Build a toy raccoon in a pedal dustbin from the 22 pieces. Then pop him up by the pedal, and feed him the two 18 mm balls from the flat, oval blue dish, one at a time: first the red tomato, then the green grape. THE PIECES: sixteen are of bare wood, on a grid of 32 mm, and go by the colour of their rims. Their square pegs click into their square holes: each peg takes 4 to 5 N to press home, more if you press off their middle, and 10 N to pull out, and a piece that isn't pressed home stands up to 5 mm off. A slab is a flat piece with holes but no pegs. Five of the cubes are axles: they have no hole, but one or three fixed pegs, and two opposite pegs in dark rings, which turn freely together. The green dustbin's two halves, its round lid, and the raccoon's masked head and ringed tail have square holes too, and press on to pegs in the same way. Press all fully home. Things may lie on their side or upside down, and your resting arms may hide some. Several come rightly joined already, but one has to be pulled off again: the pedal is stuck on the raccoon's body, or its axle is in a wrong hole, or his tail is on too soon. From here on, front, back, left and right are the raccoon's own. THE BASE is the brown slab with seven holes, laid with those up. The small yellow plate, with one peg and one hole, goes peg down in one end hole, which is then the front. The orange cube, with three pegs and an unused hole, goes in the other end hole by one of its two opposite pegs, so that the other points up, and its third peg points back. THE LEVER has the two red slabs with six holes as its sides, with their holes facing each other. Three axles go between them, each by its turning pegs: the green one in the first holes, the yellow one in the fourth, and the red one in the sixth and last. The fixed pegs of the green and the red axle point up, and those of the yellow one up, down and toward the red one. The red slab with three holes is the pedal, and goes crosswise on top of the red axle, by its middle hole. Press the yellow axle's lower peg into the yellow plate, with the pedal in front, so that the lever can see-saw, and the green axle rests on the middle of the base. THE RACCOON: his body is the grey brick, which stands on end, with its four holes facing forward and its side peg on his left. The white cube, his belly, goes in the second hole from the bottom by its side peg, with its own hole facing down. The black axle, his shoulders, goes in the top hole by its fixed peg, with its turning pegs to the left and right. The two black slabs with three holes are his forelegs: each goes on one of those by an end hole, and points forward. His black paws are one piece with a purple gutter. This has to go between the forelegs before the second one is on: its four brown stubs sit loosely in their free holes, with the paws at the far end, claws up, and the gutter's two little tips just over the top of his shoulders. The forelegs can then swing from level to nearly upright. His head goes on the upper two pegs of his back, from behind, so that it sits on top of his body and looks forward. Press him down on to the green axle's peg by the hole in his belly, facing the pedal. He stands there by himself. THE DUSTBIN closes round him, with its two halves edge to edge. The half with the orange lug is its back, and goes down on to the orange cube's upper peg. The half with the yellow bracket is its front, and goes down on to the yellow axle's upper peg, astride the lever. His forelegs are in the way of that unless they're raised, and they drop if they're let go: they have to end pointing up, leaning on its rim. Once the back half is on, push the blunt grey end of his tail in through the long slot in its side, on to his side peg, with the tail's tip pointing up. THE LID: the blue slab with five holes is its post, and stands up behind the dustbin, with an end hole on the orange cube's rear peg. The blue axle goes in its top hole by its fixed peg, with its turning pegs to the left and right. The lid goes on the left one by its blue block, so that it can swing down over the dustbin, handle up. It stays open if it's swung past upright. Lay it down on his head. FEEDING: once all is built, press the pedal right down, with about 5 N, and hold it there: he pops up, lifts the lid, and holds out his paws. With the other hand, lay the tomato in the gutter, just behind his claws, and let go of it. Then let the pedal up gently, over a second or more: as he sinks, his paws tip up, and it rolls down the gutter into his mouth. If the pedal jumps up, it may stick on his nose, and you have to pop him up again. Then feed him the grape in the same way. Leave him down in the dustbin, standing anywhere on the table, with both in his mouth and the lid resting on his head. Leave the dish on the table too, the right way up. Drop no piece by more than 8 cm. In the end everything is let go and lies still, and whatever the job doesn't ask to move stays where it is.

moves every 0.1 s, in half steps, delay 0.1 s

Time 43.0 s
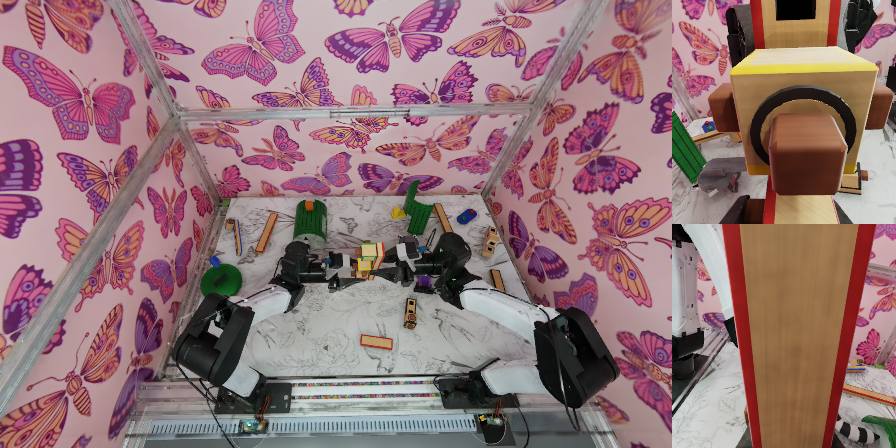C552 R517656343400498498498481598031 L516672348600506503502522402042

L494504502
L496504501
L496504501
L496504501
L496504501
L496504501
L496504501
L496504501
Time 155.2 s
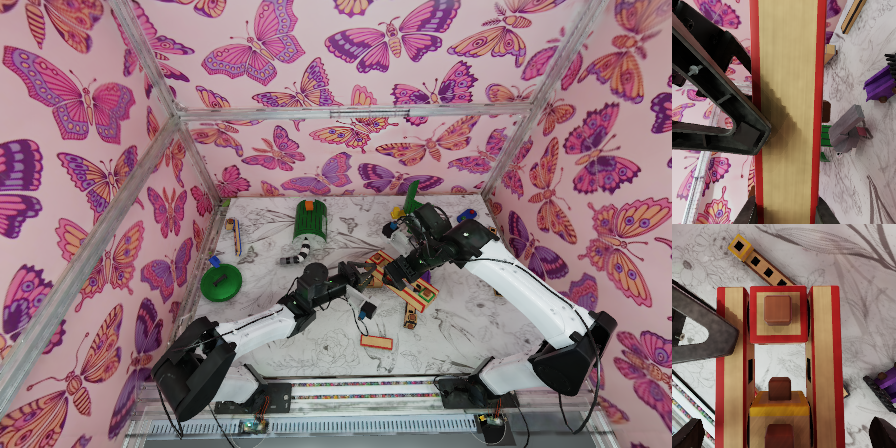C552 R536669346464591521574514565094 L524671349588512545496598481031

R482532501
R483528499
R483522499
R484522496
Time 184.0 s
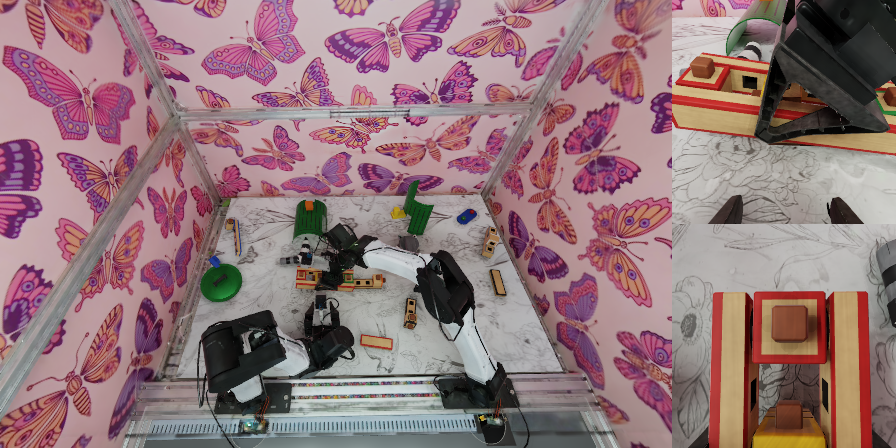C552 R479714363437577497499503600070 L485713344496533594600502504051

hold
hold
hold
hold
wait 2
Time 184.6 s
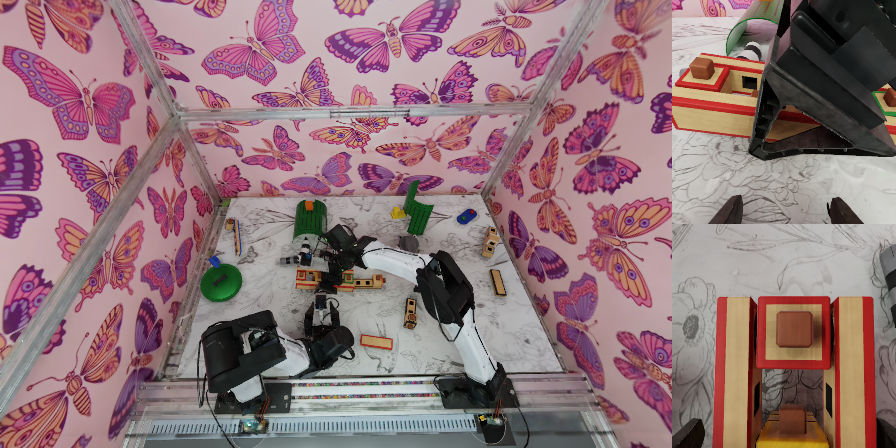C552 R479714363437577497499503600093 L485713344496533594600502504051

hold
hold
R522480504495508497500 L500500500500500500506
R543460510489514497500 L500500500500500500506
R560446511479524494500
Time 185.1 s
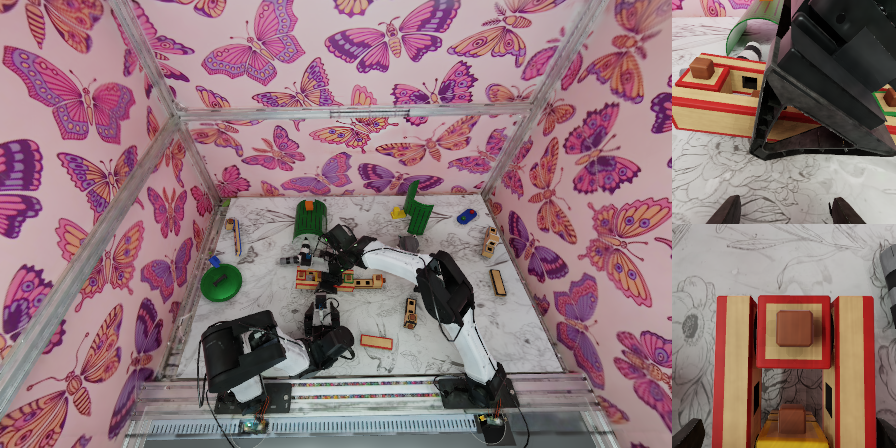C552 R479714363437578497499503600093 L485713344496533594600502504055

R568430511473532494500
R563432508467538493500
R552442501462540493500
R543452495460542491500
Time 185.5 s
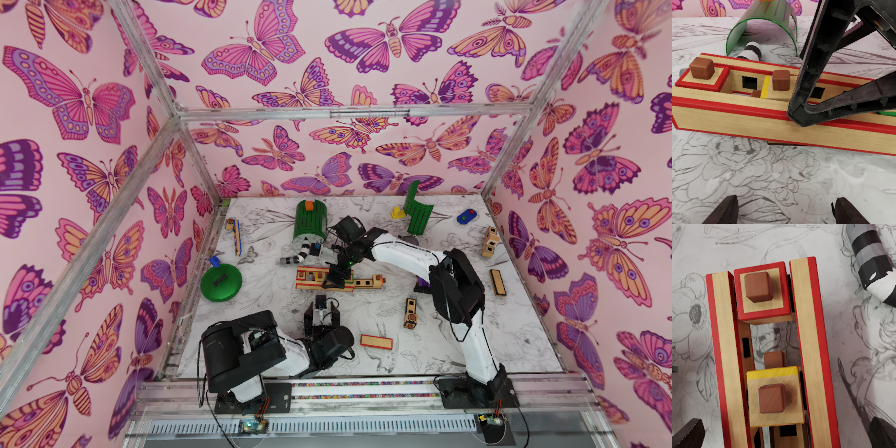C552 R488708365440580497513513598093 L485713344496533594600502504057

R538454495458542492500
R537452497460544493500 L514500504494506508500
R537450499460546493500 L529500506490512514500
R537450499460546493500 L551498510482522522500
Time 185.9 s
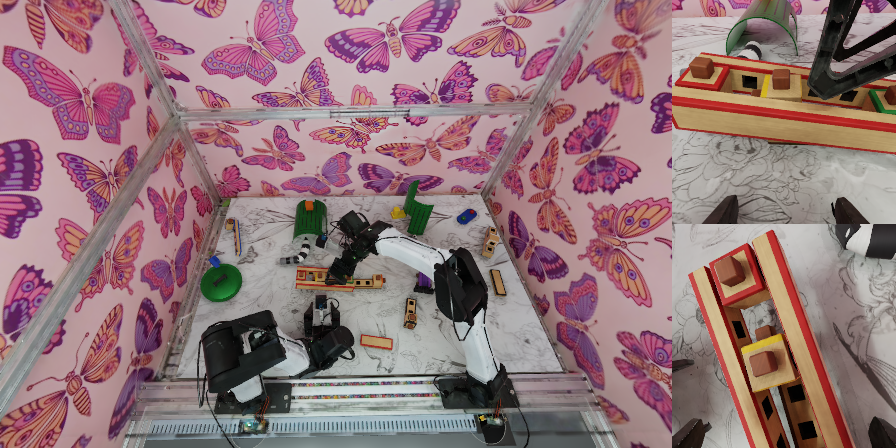C552 R493705365444583494533528590093 L486713344496534594600504503057

R535448498462546493500 L566494511479528527500
R534450496463546495500 L567490509474532533500
R534452494462546493500 L564490504473536535500
R536454493462544493500 L558488499471538536500
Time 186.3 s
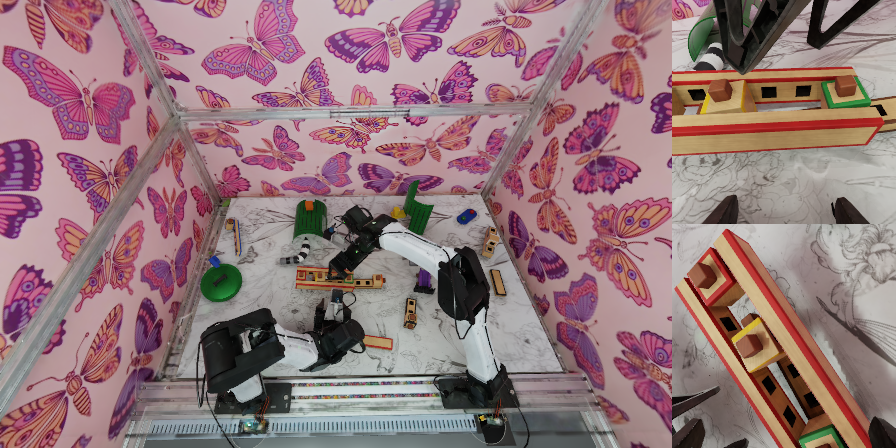C552 R497703365447585492552540575093 L495713346502543590598516490057

R532452494465544494500 L553486496469538537500
R531458493467542493500 L550482491469540537500
R530464489469540493500 L546478488469540537500
R526466490471536494500 L538474482469542535500
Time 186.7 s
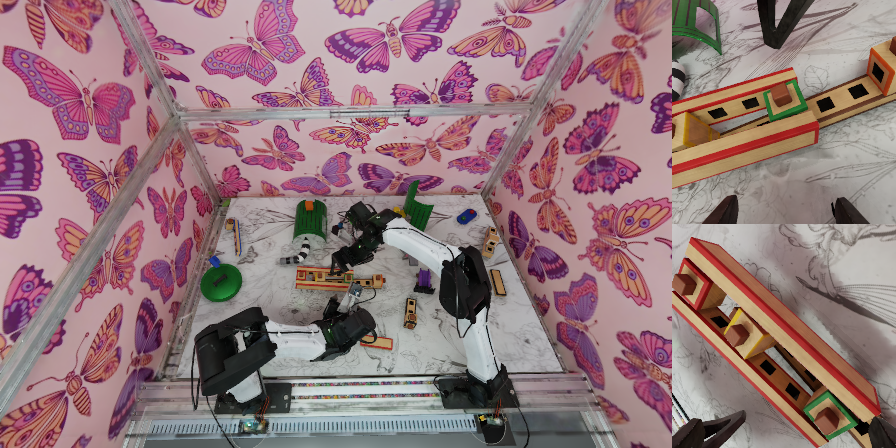C552 R501700365450586489568546557093 L504710346509555583591529470057

R523466493474534496500 L533470479469544535500
R519470494478530496500 L528466475470544532500
R517474495480528498500 L524464470469544530500
R513482494482524497500 L522468464469546528500
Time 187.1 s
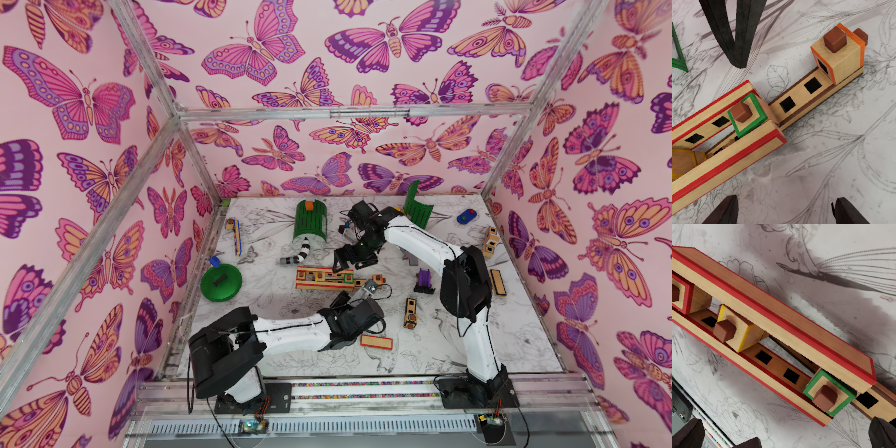C552 R504700365452587487577548542093 L509707344514567573579537451057

R513488494483522499500 L518474463469546528500
R513492494485518498500 L515482460470546526500
R512496492487516500500 L514488458469548522500
R510496493489512499500 L516496455468548520500
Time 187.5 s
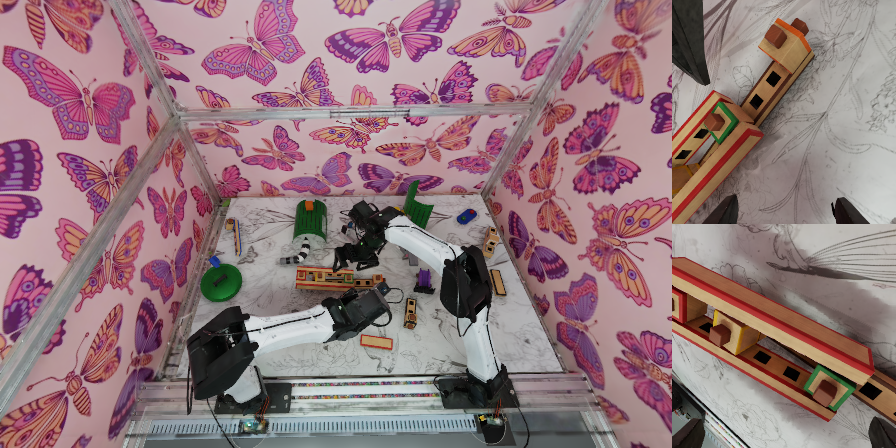C552 R504700365453587486581549532093 L513703339518580558559539429057

R508494493492508500500 L518500457468548518500
R506484498495506504500 L521504454467550516500
R506484498497506503500 L521508452467550514500
R506484498497504503500 L518508450466550512500
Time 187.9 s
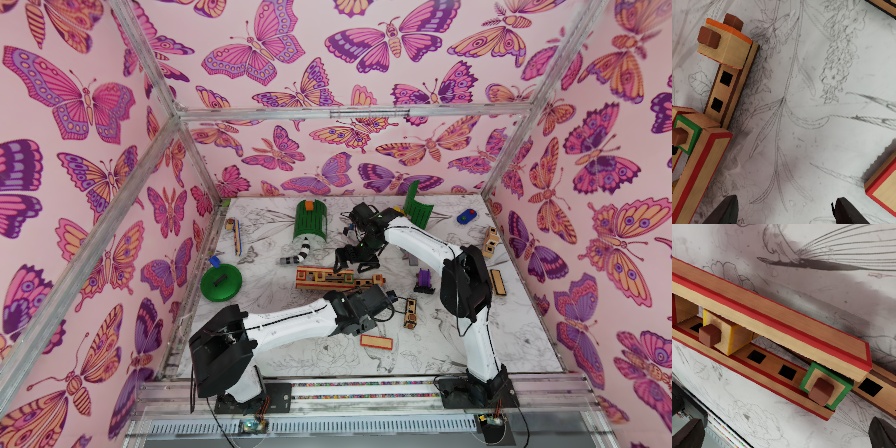C552 R505702364454587485583549528093 L515703334520588544540533415057

R506484498 L518504450467548510500
R506484498 L519500452469546507500
R506484498 L520500454470544505500
R506484498 L518500457471540502500
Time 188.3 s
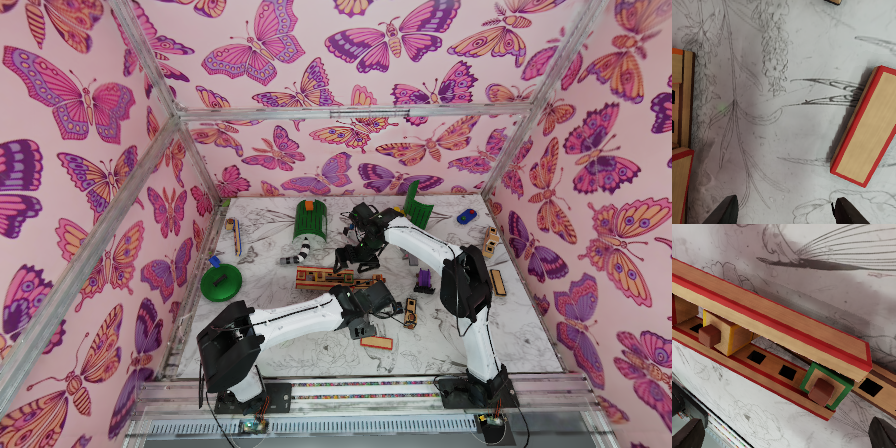C552 R505702364454587485583549528093 L517706328521594526518522404057

R506484498 L517502459473536500500
R506484498 L517504461474532497500
R506484498 L519506465476530497500
R505486496 L515500474482522495500
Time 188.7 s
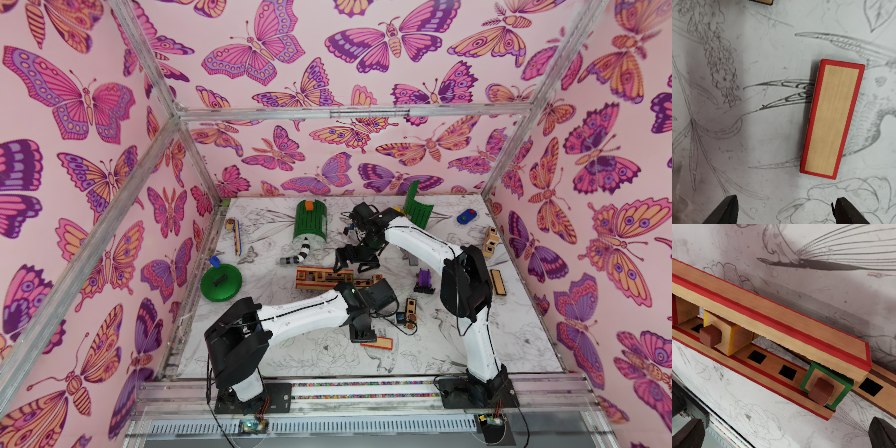C552 R505701364453587485583549527093 L519708322521597509498510401057

R503488495 L517500480486516494500
R503494495 L518498482488512493500
R503502495 L518500482488512495500
R503504495 L518500484490510495500
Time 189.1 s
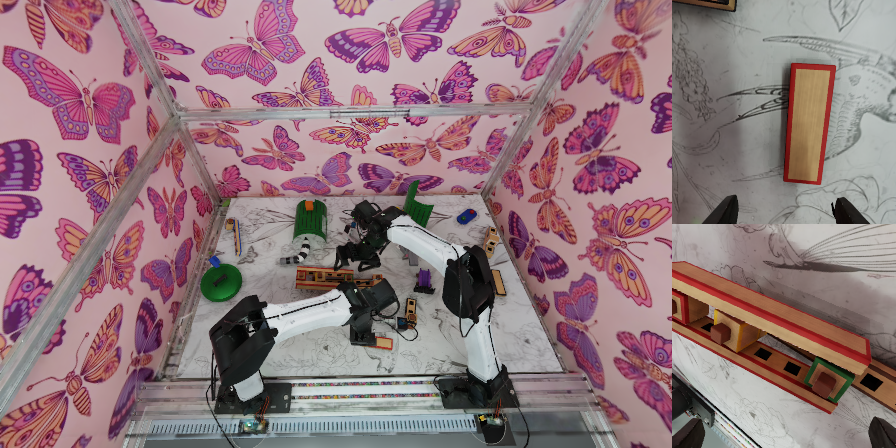C552 R505699364451586486582551526093 L519710319521598502491505401057

R503504495 L519500486490510495500
R503504495 L521500485491510492500
R503504495 L521502487491508492500
R503504495 L520498490491506492500
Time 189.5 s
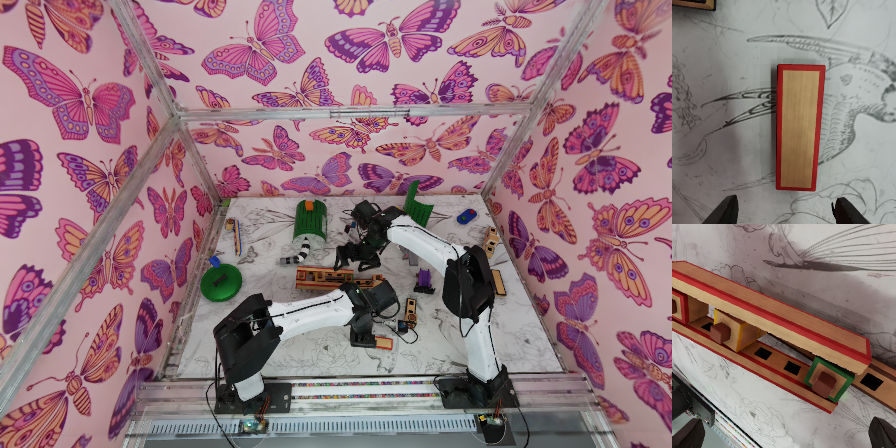C552 R505699364452586486582551526093 L520712318520598499487502401057

R501502496 L516496491494504494500
L514494492494504494500
L514492492494504494500
L515492493494504494500
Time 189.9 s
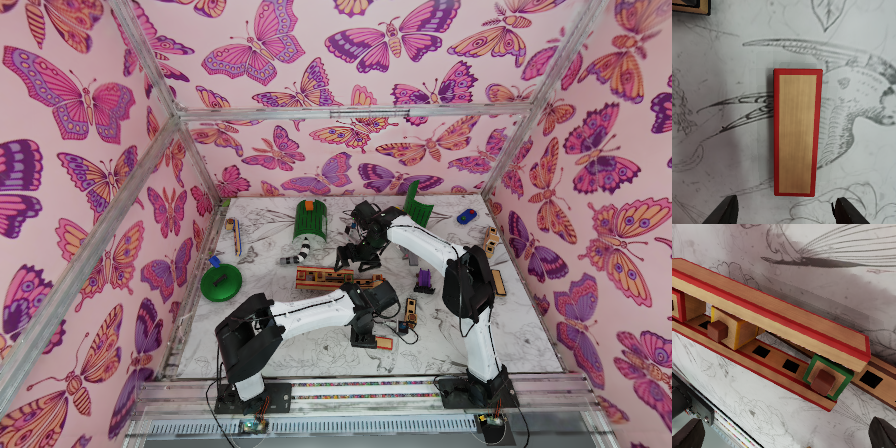C552 R505700364452586485582550526093 L520712318521598498486501401057

L515492493494504494500
L515492493494502494500
L515492493494502494500
L515490493496502493500
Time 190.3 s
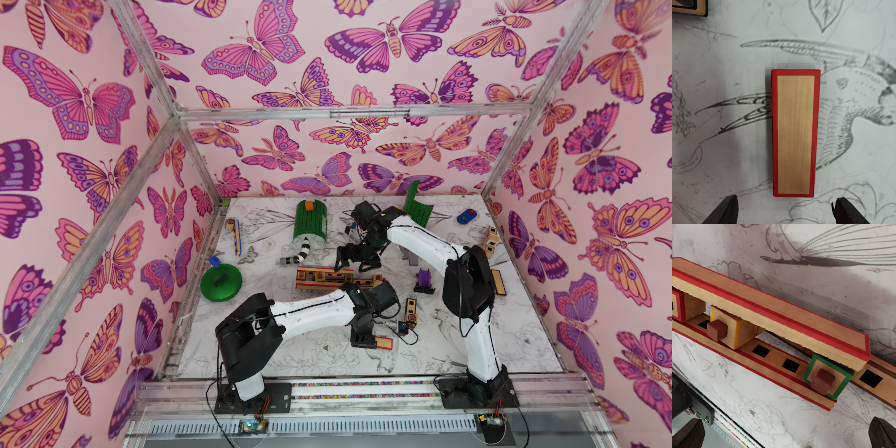C552 R506700364452586485583550526093 L520712318521598498486501401057

L515490493496502493500
L515490493496502493500
L513492494494502494500
L513492494494502494500
L513492494496502495500
L513492494496502495500
L511492496496502495500
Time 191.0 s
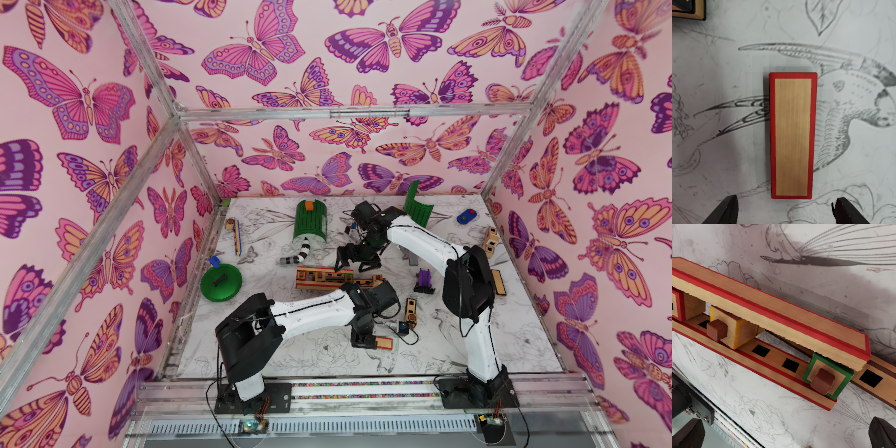C552 R506700364452587485583550526093 L521712317521598497485500401057

L511492496
L511492496
L511492496
L511492496
L511492496
L510492499
L510492499
L510492499
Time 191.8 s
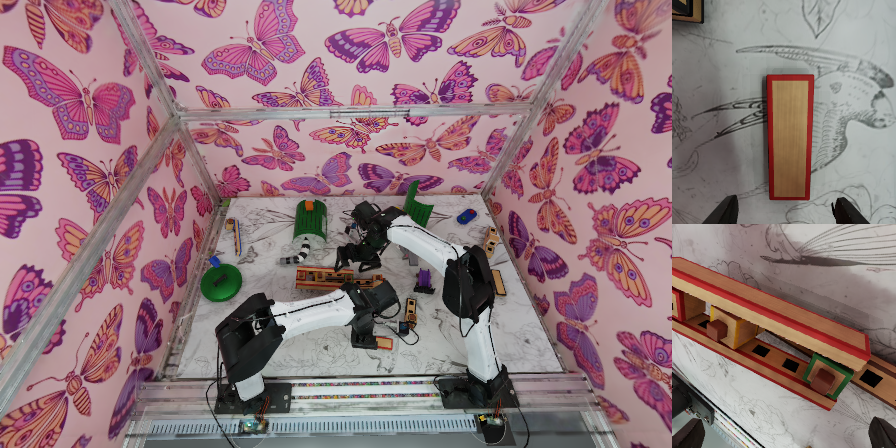C552 R506700364452587485583550526093 L521712317522597496485499401057

L510494499
L517508495
L525520492
L525524492
L522526491
L519522492
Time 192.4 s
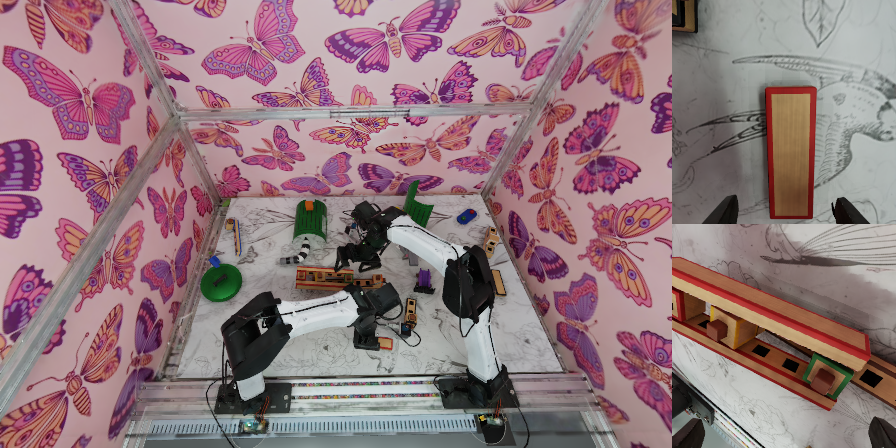C552 R506700364452587485583550526093 L523715317522597496484499401057

L512524492
L508526491498496499500
L503522491
L503522491
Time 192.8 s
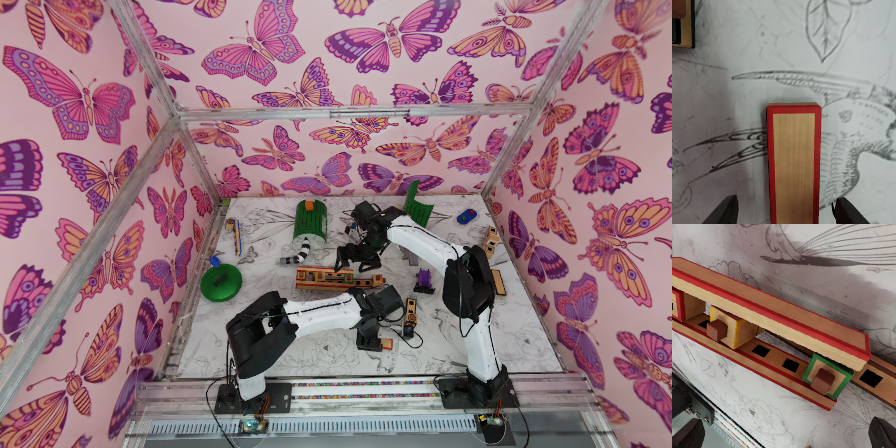C552 R506700364452587485583550526093 L525718317524597496483500401057

L504522493
L501524491
L499522490
L499516490
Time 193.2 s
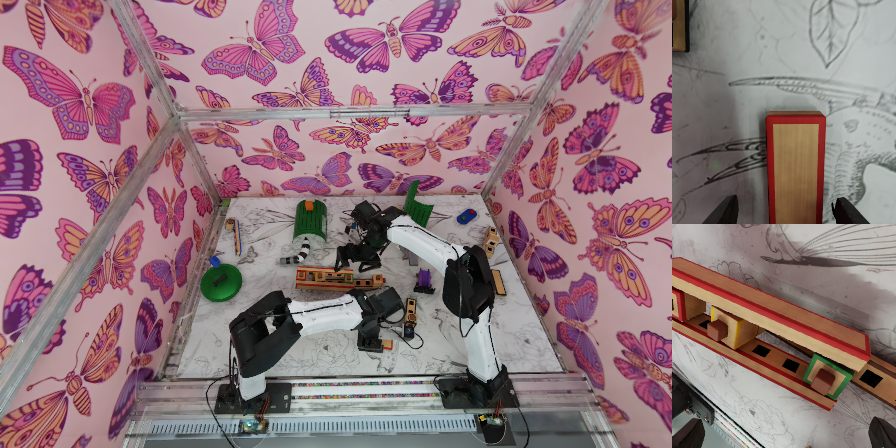C552 R505700364452586485583550526093 L526720317524597497484501401057

L500510492
L498508492
L498508492
L496508493
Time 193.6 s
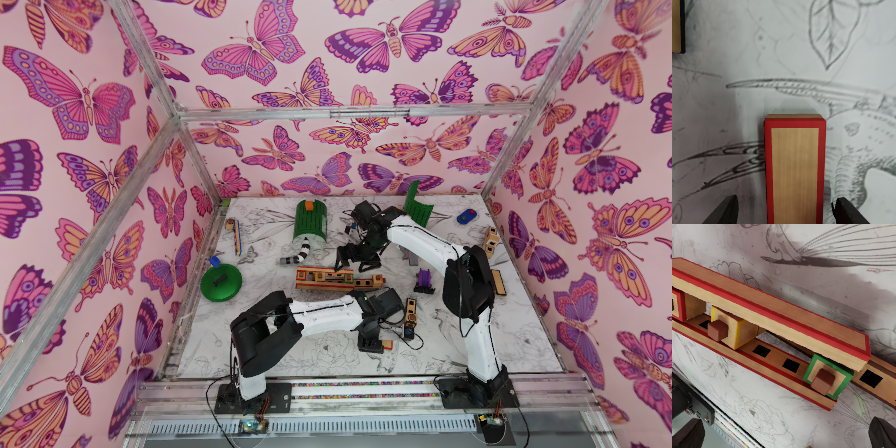C552 R505700364452586485582550526093 L526720316525597497484501401057

L496508493
L498508492
L498508492
L496508493
L498508492
L498508492
L498508492
L496508493
L498508492
L496508493
L496508493
L496508493
L496508493
L496508493
L496506493
L496508493
L496506493
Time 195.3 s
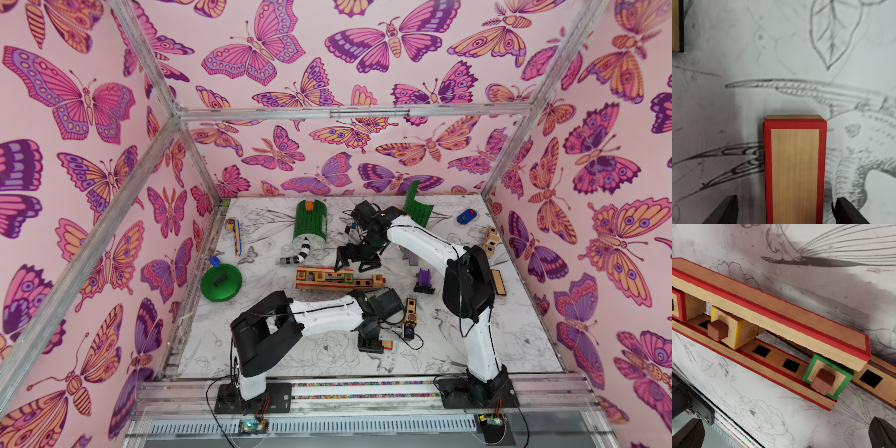C552 R505700364452586485582550526093 L526721316525597497485500401057

L498504492
L498504494
L498504494
L496504495
L496504495
L496504495
L499502496
L499502496
L499502496
L499502496
L499502496498500501460
L499502496498500501460
L499502496498500501462
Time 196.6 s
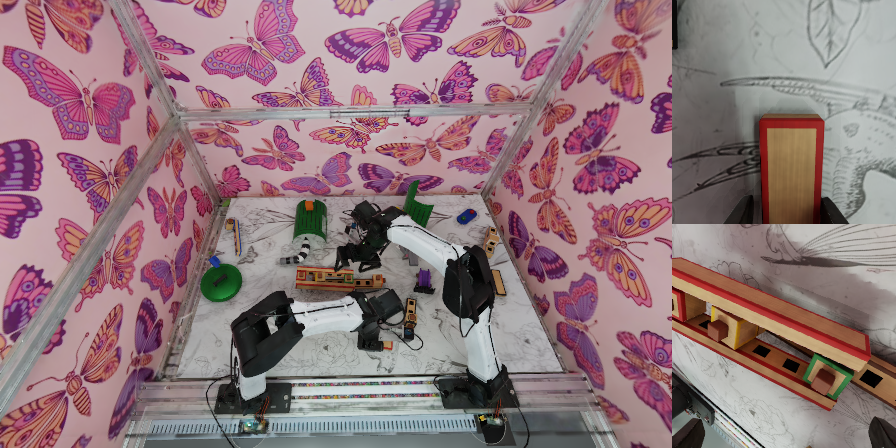C552 R505700364452586485582550526093 L526721316524597496485500401034

L499502496498500501471
L499502496498500501471
L499502496498500501471
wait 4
R502516499500500500460 L495476506500496500490
